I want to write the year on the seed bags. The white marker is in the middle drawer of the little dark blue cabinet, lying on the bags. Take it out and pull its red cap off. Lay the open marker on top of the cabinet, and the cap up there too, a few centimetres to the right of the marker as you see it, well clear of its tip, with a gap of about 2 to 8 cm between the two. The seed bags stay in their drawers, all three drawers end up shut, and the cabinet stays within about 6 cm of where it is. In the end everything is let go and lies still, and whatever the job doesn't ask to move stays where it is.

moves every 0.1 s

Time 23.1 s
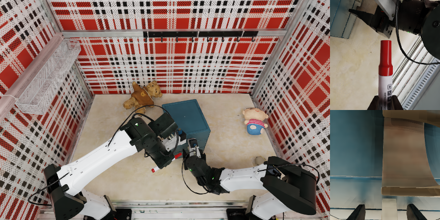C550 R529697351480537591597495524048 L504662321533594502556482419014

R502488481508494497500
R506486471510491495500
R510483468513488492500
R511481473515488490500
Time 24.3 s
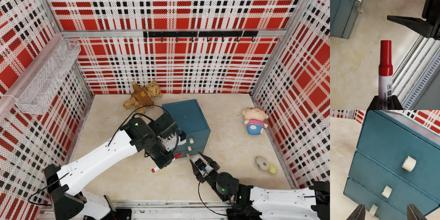C550 R534681335448512585573454551048 L504662321533594502556482419014

R502491482514481483500
R502496483514481481500
R500502483513481479500
R498505482512480478500
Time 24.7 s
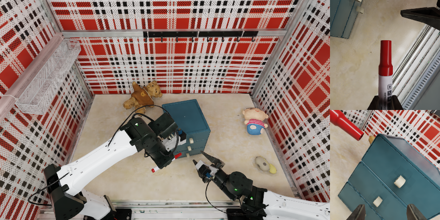C550 R535673332436505577558437552048 L504662321533594502556482419014

R495505482512480479500
R493501483513479480500
R490496484513479481500
R489489484514479483500
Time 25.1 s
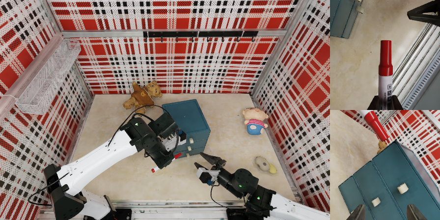C550 R534672329426508566536421550048 L504662321533594502556482419014

R486484485514478485500
R485485485514478485500
R484485487514478485500
R483486486514478485500
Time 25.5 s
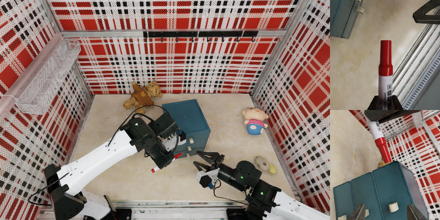C550 R531665328416511554515411543048 L504662321533594502556482419014

R484487487514478485500
R485487487514478486500
R488489488512482488500
R490492488509484490500
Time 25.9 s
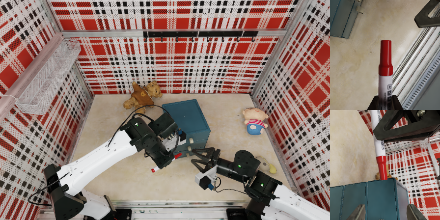C550 R526660327410517541496405531048 L504662321533594502556482419014

R494497488505489494500
R497500491503493496500
R499501493501496498500
R499500495
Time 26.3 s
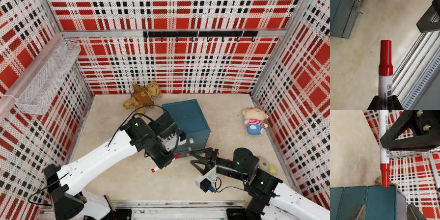C550 R525660325409520536490404527048 L504662321533594502556482419014

R499499496
R500498496
R500498496
R500497497
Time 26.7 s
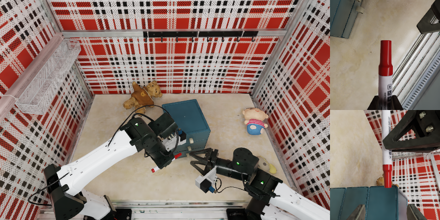C550 R525661325409521535489405528048 L504662321533594502556482419014

R500497498
R500498500
hold
hold
hold
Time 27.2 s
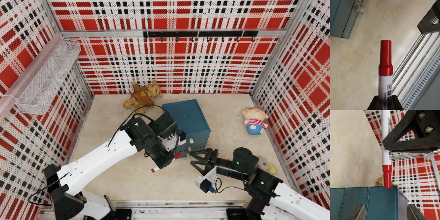C550 R525661325408521535489405528048 L504662321533594502556482419014

R494500501500500500482
R488501503501500500482
R481500505502500501491
R479500508
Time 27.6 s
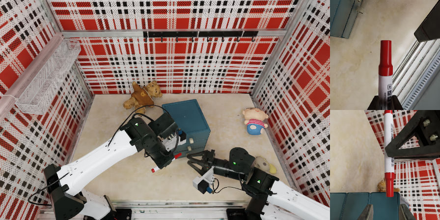C550 R521662324408522532487405528030 L504662321533594502556482419014

R481498509503502501500
R485493509503503503500
R488491509503503503500
R490491508503503504500
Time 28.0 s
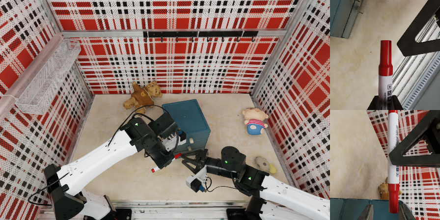C550 R517663326408523532486405528030 L504662321533594502556482419014

R490494508502503503500
R490496507502502502500
R493496506501502502500
R494495506502502502500
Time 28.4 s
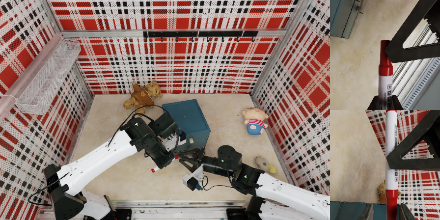C550 R514663327408523532486405527030 L504662321533594502556482419014

R494495505502502503500
R494496504501502502500
R496497503
R498496503
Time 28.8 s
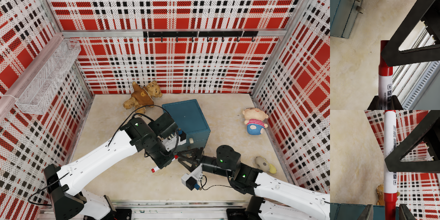C550 R513663328408522532486405526030 L504662321533594502556482419014

R498496503
R498497503
R498497503
R499497503
R499498502
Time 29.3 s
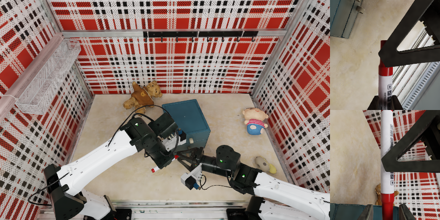C550 R513663328408521533488404526030 L504662321533594502556482419014

hold
hold
hold
hold
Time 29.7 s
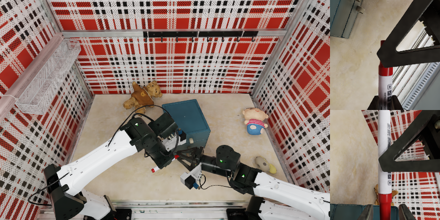C550 R513662328408520534488404526030 L504662321533594502556482419014

R501501499500500500470
R501501498500500500470
R501501498500500500489
R501500498500500500489
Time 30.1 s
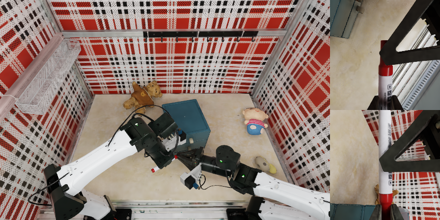C550 R513662328408521534488404526011 L504662321533594502556482419014

R501500498500499500489
R501500498
R504501500 L499500499
R507501503 L498500499
R513501506 L496500497
R517502509 L493500496
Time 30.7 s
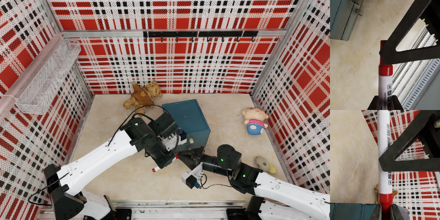C550 R514662329408520533489404527011 L505662322535594502556481419014

R523504512 L488501493
R526507514 L483502490499499504490
R529510516 L478504487498499506490
R531514519498503498490 L472506484497499508490
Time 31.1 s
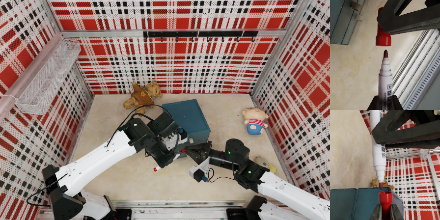C550 R522660335408517536491403525011 L505661321536593503556481419014

R528511513493505500490 L481502495499496506490
R527512507487507501490 L492497508501493503490
R525510503483511503490 L499491524503486501490
R523511501479513504490 L505484535505481500490
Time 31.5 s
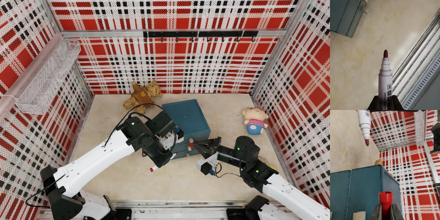C550 R530657338411515543499405530011 L503660324533594505561483423014

R515515500482510502490 L505487529505483500490
R515517503480513501490 L505488531505482500490
R517516505480516502490 L505488534505480500490
R515513505483514501490 L505489531504482500490
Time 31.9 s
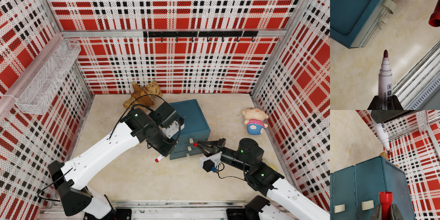C550 R534658339416518551507410543011 L505656333533593514573485433014

R515507504484514503490 L505491535504481500490
R515506504483515503490 L506492538504480500490
R513504503485513503490 L505493535504482500490
R514504504485514503490 L506496537504481501490
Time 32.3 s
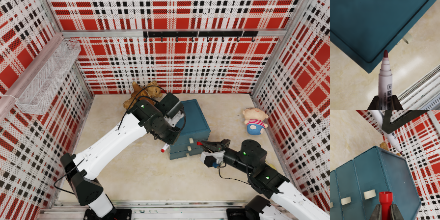C550 R538658339422521559517417553011 L508654344530593522582486445014

R515503504484515503490 L506497539504481501490
R514503503485514503490 L506497539504482500490
R515502503485514503490 L505500541504481501490
R516504503484515503490 L505502542503481501490
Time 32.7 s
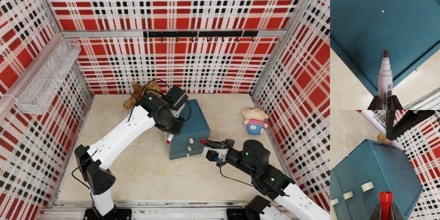C550 R542656339429524566528424559011 L511653355526592529590487459014

R514504502485514503490 L505501537503484501490
R515504502485515503490 L504504537503484501490
R516505502485515503490 L502505534502484502490
R516503502486514503490 L503504533502485502490
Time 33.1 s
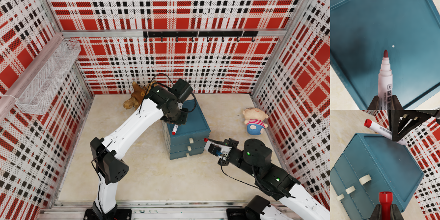C550 R545655340436529571540434563011 L515654367523591534595487471014

R516502502486514503490 L502509528501488502490
R515503501486514503490 L499512520499491503490
R513504501487513502490 L497512514498493503490
R511507501488511501490 L498509512499494502490
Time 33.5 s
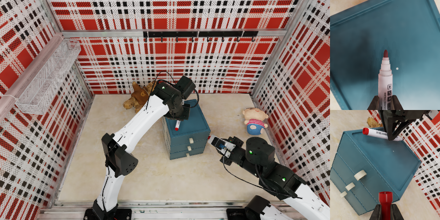C550 R548653340443533575551442564011 L516657373520592534597488477014

R511508502489510501490 L497509508499496502490
R512507501489510501490 L497510506499497502490
R512505501489510501490 L498510506499497502490
R511504501490509501490 L498510505499497502490
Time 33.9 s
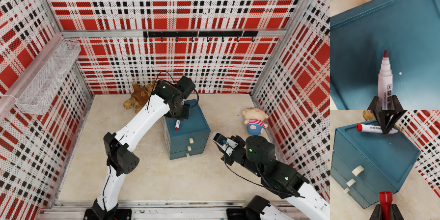C550 R551652340448538577558449564011 L516659374519592533597488479014

R510505501490509501490 L499512505499498502490
R511506501490510500490 L498511504
R509506502492508500490 L498510503
R507506501494505499490 L499507503
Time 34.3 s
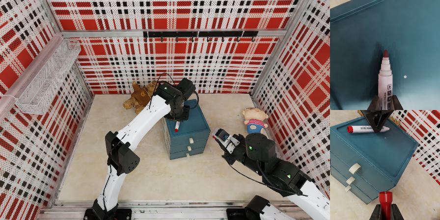C550 R553652340453542577563455563011 L516662374517594531597490479014

R505507500496503498490 L500501504
R504506500497502498490 L500499504
R503504501498502498490 L499499504
R503504501 L499499504
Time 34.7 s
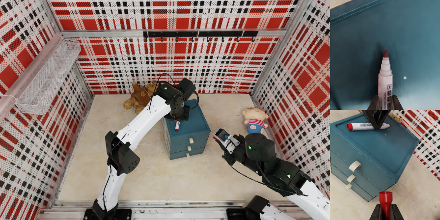C550 R553653340454544577564456563011 L516662375517593532597489479014

R502503501 L499500503
R501502501 L499500502
L498500502
L498500501
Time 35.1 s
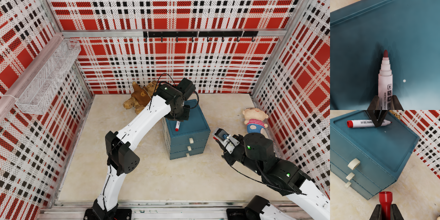C550 R554654340455545577564456563011 L516662376517593533597489480014

L498500500
L498500500
L498500499
L498500499
